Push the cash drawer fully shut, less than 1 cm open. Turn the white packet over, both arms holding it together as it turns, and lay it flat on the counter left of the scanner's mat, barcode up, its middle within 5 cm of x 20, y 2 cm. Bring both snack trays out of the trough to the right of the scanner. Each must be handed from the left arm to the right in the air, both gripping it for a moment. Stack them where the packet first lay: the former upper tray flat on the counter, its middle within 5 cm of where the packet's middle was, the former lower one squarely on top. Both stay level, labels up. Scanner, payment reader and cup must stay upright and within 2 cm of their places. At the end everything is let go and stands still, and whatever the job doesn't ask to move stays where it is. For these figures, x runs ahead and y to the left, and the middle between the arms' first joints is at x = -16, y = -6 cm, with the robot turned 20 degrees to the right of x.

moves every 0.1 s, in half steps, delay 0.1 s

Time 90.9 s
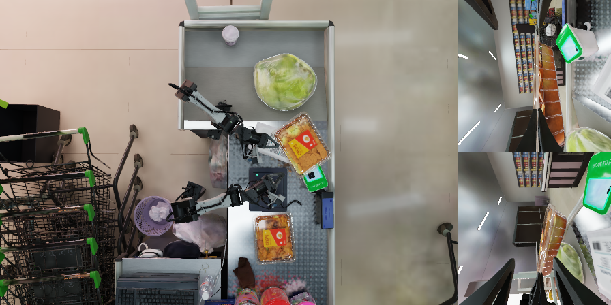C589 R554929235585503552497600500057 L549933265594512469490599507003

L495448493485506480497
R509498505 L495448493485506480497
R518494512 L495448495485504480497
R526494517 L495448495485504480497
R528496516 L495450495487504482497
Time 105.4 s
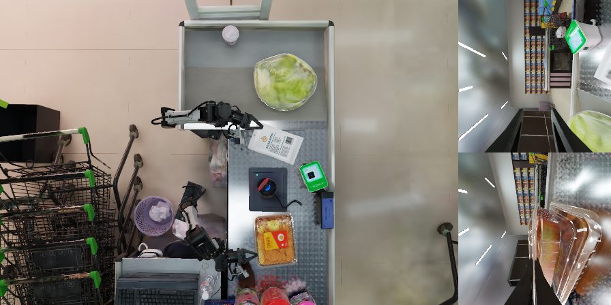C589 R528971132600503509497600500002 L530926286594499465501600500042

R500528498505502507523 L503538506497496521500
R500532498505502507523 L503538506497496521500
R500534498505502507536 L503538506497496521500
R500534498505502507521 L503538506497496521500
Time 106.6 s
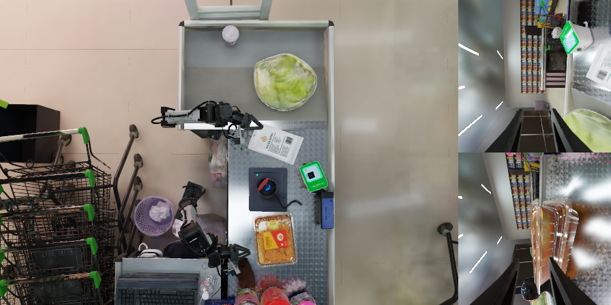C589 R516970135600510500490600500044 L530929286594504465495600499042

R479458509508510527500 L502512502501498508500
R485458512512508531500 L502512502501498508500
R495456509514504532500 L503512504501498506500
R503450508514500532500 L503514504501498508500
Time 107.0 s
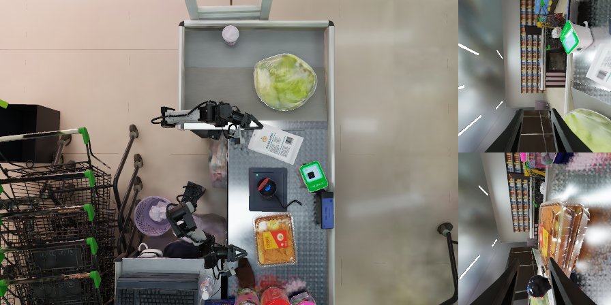C589 R514955136599515497485599497044 L530929286594504465495600499042

R506450511516496532500 L504514503501498508500
R511452521517492534500 L502514502501498508500
R507470523516492530500 L502514502501498506500
R501486524514492526500 L504514503501498506500
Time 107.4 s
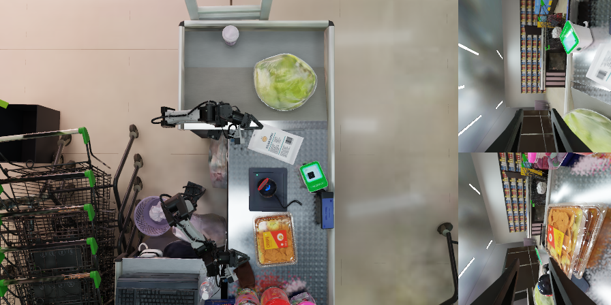C589 R517941136597523500477597497044 L530929286594504466495600499042

R495510523513496522500 L503514504501498506500
R494514519511498519500 L503514504501498506500
R496512517506498513500 L502514502501500506500
R498504512501500510500 L502514502501500506500
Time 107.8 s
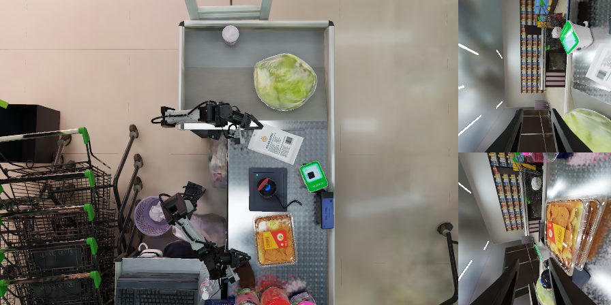C589 R516943137596529503471596502044 L530929286594504466495600499042

R497500510499500508500 L502514502501500506500
R499498508499500508500 L502514502501498506500
R497498508499498508500 L502514502501500506500
R497496508499498508500 L502514502501500506500
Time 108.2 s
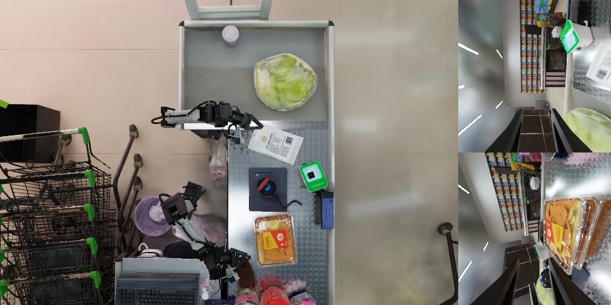C589 R516943137595530503470595502044 L530929286594504466495600499042

R499496508499498506500 L502514502501500506500
R499496508499500506500 L502514500501500506500
R499496508499500506500 L502514500501500506500
R499496508499500506500 L502514500501500506500
R499496508499500506500 L502514502501500506500
R499496508499500506500 L502514502501500506500
R499496508499500506500 L502514500501500506500
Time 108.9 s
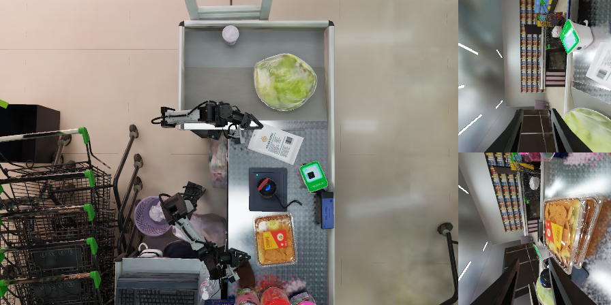C589 R516943137595530503470595502044 L530929286594504466495600499042

R499494508 L502514500501500506500
R497496506 L502512500501500506500
R497500504 L502514502501500506500
R496506503 L502514502501500506500
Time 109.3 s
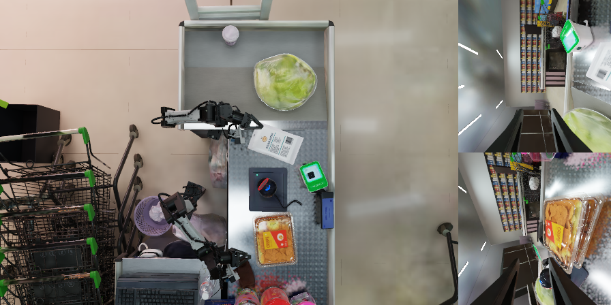C589 R516942138595531502469595501044 L530929286594504466495600499042

R498504502 L502514500501500506500
R498504502 L502512500501500506500
R498504502 L502512500501500506500
L502512502501500506500
L502512502501500506500
L502512500501500506500
L502512500501500506500
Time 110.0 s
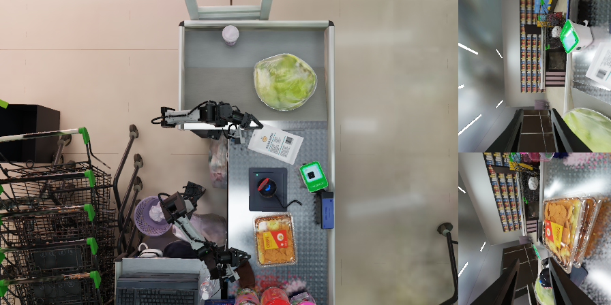C589 R516943138595532502468595501044 L530929286594505466495600499042

L502512500501500506500
L502512502
L502512502
L502512500
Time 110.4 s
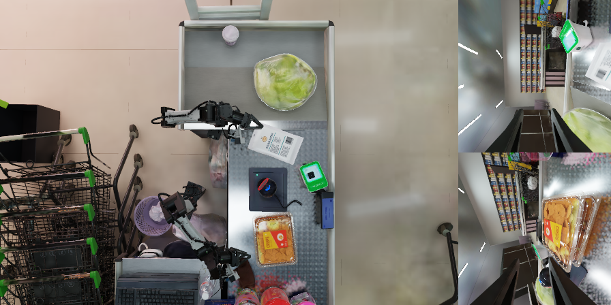C589 R516943139594533503467594502044 L530929286594505466495600499042

L502512500
L502512500
L502512502
L502512502
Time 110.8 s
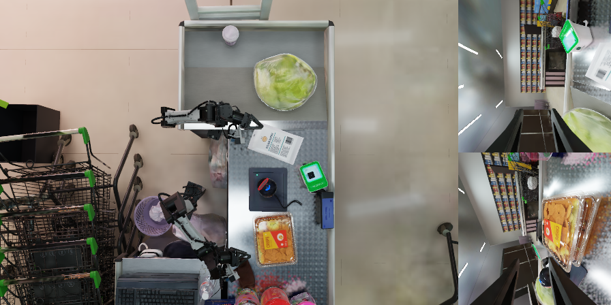C589 R516943139594533503467594502044 L530929286594505466495600499042

L502512502
L502512500
L502512500
L502512500
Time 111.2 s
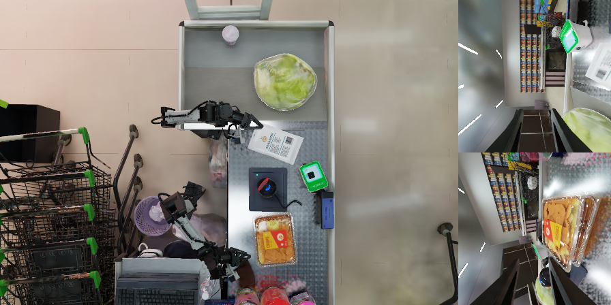C589 R516943139594533503467594502044 L530929286594505466495600499042

L502512502
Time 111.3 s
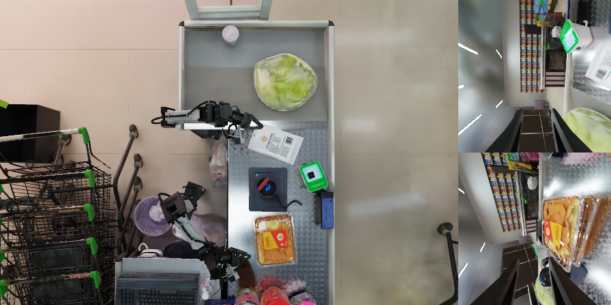C589 R516943139594533503467594502044 L530929286594505466495600499042

done
